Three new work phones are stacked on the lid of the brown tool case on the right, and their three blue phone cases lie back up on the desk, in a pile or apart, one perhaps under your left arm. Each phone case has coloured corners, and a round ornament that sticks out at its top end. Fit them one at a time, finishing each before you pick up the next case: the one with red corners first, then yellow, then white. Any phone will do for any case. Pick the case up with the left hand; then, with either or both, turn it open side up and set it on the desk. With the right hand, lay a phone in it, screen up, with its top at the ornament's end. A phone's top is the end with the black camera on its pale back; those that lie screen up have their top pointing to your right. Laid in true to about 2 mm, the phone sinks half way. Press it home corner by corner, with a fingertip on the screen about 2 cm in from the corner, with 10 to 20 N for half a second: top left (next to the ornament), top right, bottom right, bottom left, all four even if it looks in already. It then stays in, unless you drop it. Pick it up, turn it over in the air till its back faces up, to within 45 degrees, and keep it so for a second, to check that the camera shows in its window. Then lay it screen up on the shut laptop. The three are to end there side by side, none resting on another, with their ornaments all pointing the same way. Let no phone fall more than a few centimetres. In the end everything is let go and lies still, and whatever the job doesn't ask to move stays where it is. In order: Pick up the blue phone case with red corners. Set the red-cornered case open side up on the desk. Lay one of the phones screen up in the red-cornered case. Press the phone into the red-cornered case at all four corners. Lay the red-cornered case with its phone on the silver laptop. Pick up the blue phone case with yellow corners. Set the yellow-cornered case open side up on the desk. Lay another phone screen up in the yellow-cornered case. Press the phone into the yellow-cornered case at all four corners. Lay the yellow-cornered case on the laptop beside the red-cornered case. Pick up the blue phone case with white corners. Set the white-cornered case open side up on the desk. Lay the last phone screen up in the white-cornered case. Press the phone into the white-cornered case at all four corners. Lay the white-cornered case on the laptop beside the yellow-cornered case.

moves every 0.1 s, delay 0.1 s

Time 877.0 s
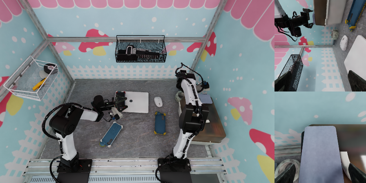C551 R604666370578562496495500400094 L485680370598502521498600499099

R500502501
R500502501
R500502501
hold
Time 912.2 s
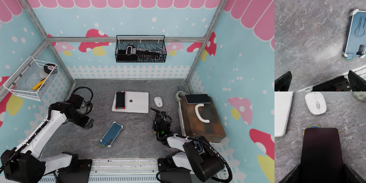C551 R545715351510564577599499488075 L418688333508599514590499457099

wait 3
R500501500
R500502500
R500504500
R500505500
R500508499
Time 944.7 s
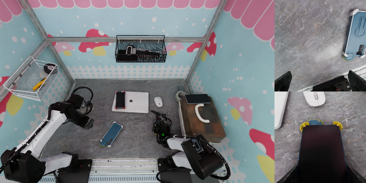C551 R546716348509564577599502487079 L418688333508599514590499457100

R485429514522512526490
R483428513526516533490
R483425513529519538490
R485421516532521542490
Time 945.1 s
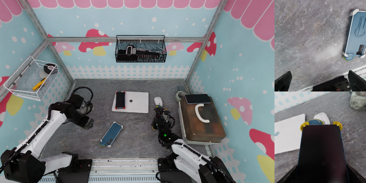C551 R540698350502548588593530481079 L418688333508599514590499457100

R486416518534522546490
R487414520536520551490
R487412519537519554490
R488414518536516557490
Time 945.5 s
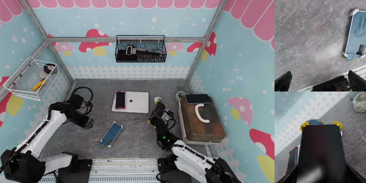C551 R535683353502526596572567480079 L418688333508599514590499457100

R487414515535513559490
R488412514535510561490
R488412511534508562490
R488414509533506563490
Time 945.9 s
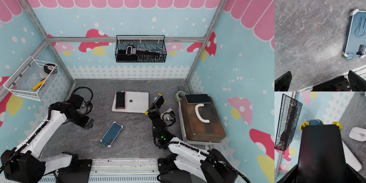C551 R530667358506504600532595495079 L418688333508599514590499457100

R488417507533504563490
R489421505532501563490
R491424503531499563490
R492425502530497563490
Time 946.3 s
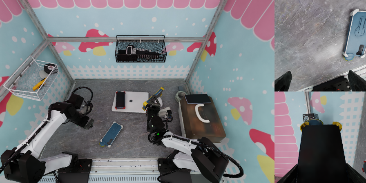C551 R525651361513484598482597518079 L418688333508599514590499457100

R491428501529495562490
R491437500526494556490
R492447499523493550490
R495462498518494537490
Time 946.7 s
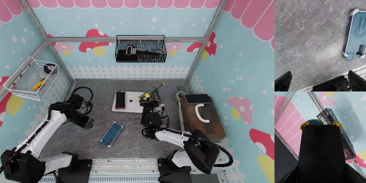C551 R521634363523471593437568537079 L418688333508599514590499457100

R497473497513495525490
R498483497509496515490
R496486498507497510490
R494487498506497507490
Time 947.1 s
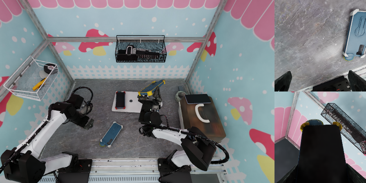C551 R522630363528469591426554541079 L418688333508599514590499457100

R493487499506497505490
R493487499505496504490
R494487499505496504490
R494489499504497503490
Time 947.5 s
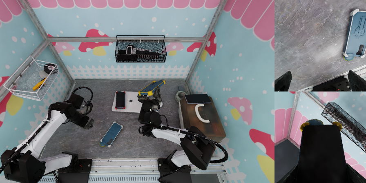C551 R522629363528468590424551542079 L418688333508599514590499457100

R495493499503497502490
R495496500502498500490
R496498500
R497499501
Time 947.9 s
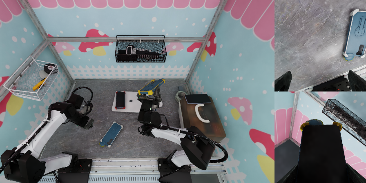C551 R521628363528467590423548542079 L418688333508599514590499457100

R498499500
hold
hold
hold
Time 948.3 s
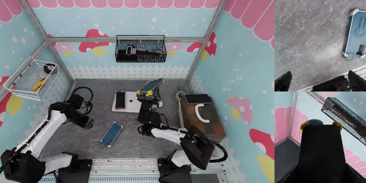C551 R520627363527466590422548541079 L418688333508599514590499457100

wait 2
R498505503498501494490
R496510506496501489490
R491524512491502476490
R486537518485503465490
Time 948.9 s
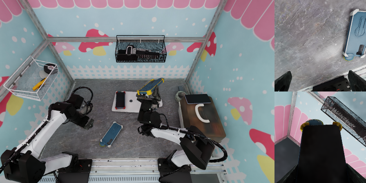C551 R519628363524465591426553540079 L418688333508599514590499457100

R483549523481504454490
R482557525478505449490
R481559525478504446490
R482560525478503445490
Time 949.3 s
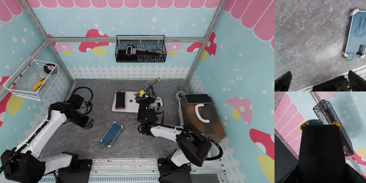C551 R513640370513473595458585530079 L418688333508599514590499457100

R484560524478501445490
R486560524478501445490
R486559523478500446490
R487557524479499447490
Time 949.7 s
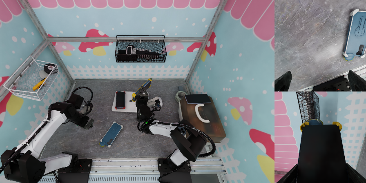C551 R507657377500491600508599509079 L418688333508599514590499457100

R487552525480497448490
R490550525480496449490
R491550524480495449490
R492552524479493450490
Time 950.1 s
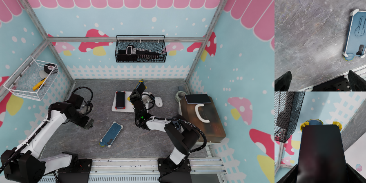C551 R499672385491514599555583493079 L418688333508599514590499457100

R493553524479490450490
R495552524478489451490
R496551523478487451490
R496550522477486452490
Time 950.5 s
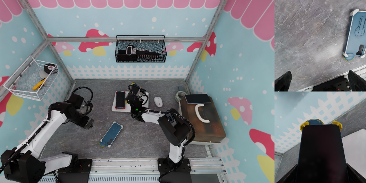C551 R492688393487541591588547491079 L418688333508599514590499457100

R498549518479487456490
R503548515481489459490
R510543508487494469490
R515537505492498478490
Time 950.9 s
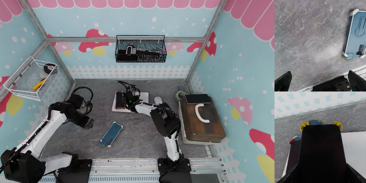C551 R486702399490562578599512503079 L418688333508599514590499457100

R519525503498502486490
R517514506502504492490
R515503508504506495490
R515499508505507496490
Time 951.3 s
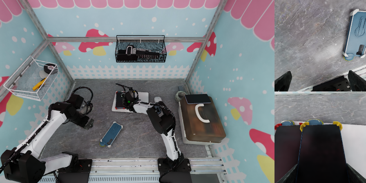C551 R487710397492567573600504507079 L418688333508599514590499457100

R515499508505507496490
R515499508505507496490
R515499508505507496490
R515499508505507497490
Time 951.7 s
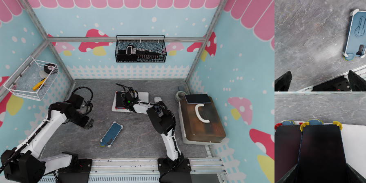C551 R487710397492567574600504507079 L418688333508599514590499457100

R515498508505507497490
R514498506504507497490
R512499504503506497490
R508501501502504497490
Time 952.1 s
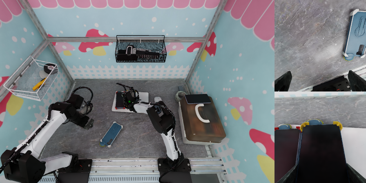C551 R489709399496565576600502503079 L418688333508599514590499457100

R505502499501502498490
R503502499
hold
hold
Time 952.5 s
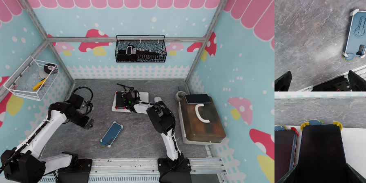C551 R491709399499564577600500501079 L418688333508599514590499457100

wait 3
R499502500
R498505500
R498510501
R498514501500500499490
R498514500
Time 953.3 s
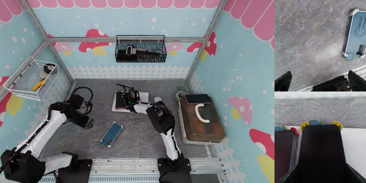C551 R490711400499564577600500501079 L418688333508599514590499457100

R499511499
R499508499
R499505500
R499507500
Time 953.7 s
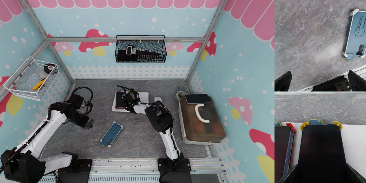C551 R490714400499564577600500501079 L418688333508599514590499457100

R499508499
R499508499
R499508498
R499505499
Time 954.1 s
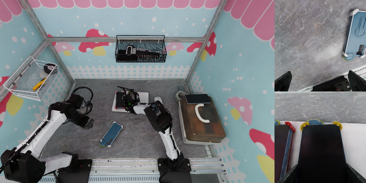C551 R490716400499564577600500501079 L418688333508599514590499457100

R499503499
R499502499
R499501498
R499502498
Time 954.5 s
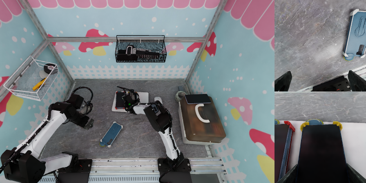C551 R490717400500563577600500501079 L418688333508599514590499457100

R500502499
hold
hold
hold
R500502499
R501502499
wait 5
R500501499500500499515
R500501499499500499515
R501501499499500499512
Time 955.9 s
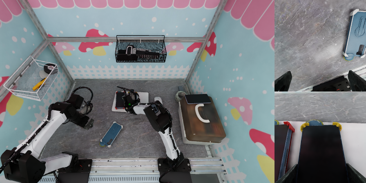C551 R491716401500562578600500500093 L418688333508599514590499457100

R500503498
R500504497
R499504497
R500504498
R500503498
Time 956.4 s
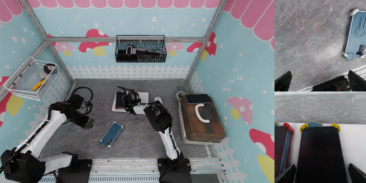C551 R491716400501563578600499500094 L418688333508599514590499457100

R499501499
R498500499
R498494499
R498489499
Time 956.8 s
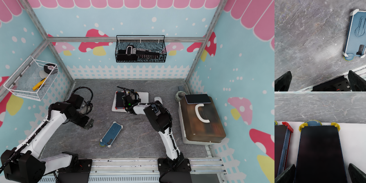C551 R491717400501563578600499500094 L418688333508599514590499457100

R498478499
R498467500
R498452500501499503500
R497439501503499505500
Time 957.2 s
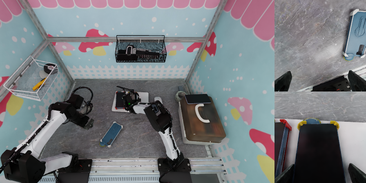C551 R492715399503566575600496500094 L418688333508599514590499457100

R496431496505500515500 L502500499
R497432491505502524500 L504501499
R499440481505503537505 L520508496498501501500
R502451474504504546505 L535515493496502502500
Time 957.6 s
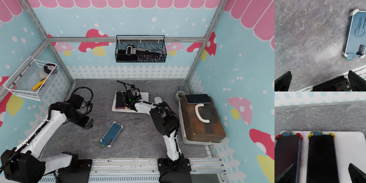C551 R491697397493562578599512499096 L419688333507599514590500457100

R503460473504504553500 L555525489493502503500
R499460476505503557500 L564532488491500504500
R494460476506501560500 L568534489492498504500
R492458476506498562500 L567532491493496504500
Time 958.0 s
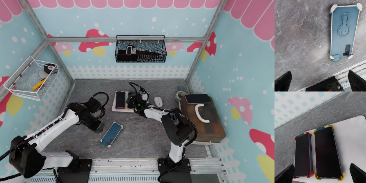C551 R496694386472556578584554492098 L439697327504600502585498447100

R492457474506494563500 L554522497497495502500
R493454473506491563500 L543513502499494500500
R493450471506488561500 L524505504501494499500
R492446469507484559500 L512501505501495499500
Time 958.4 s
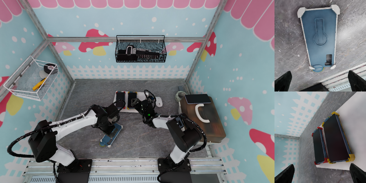C551 R499694376448537577546588489098 L454703325501600498585499447100

R491444473508484549500 L506500504501496499500
R492449478509485539500 L504499503
R492459485508488526500 L504499503
R494470489507492516500 L504499503
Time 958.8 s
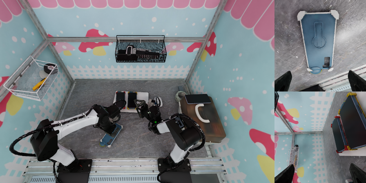C551 R497686371432511572509599493098 L454703325501600499587498450100

R496477492506495510500 L503500502
R498484494505496506500 L502501501
R499489494503497504500
R499492494503497503500
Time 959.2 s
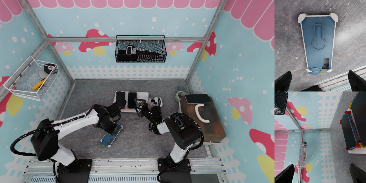C551 R496682370429504570503600497098 L455703326502600499587498451100

R500493496502498502500
R500494498
R501495499
R501497500
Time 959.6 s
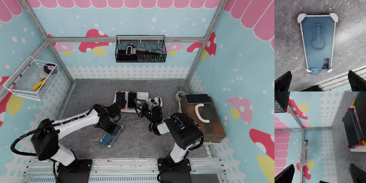C551 R496681369428502569501600498098 L455703326502600499587498451100

R501498500
R500497500
R500498500
R500498500
R500498500
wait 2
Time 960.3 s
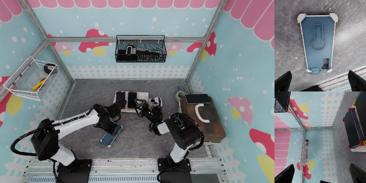C551 R496680369428502569501600498098 L455703326502600499587498451100

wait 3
L498505497
L496509495
L491521488
L486530482
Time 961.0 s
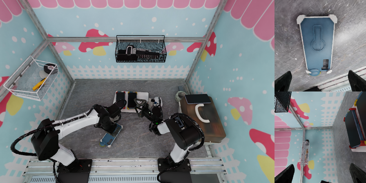C551 R496680369428501569501600498098 L455706325502600499587498450100

L488524485
L493519491
L497517495503499498500
L496516494503499498500
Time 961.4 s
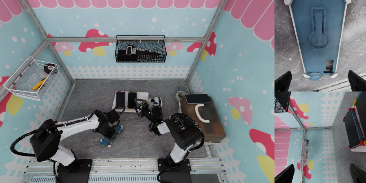C551 R496680369428502569501600498098 L452714321500600498587499450100

L496515495
L498514499
L498511500
L498511500
